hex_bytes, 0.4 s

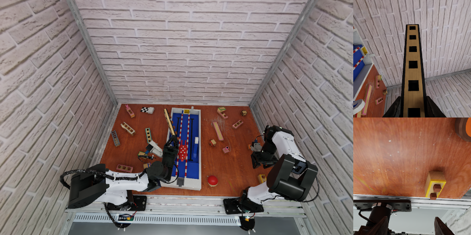R 460 773 280, -1 96 -29, 100 2 3, 55. L -11 611 360, 20 -14 97, 9 -98 -17, 31. Camera 890, 1 78 63, 100 -1 0

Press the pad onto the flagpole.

6AF9318FA8367F78BF637800800800800800800FFF
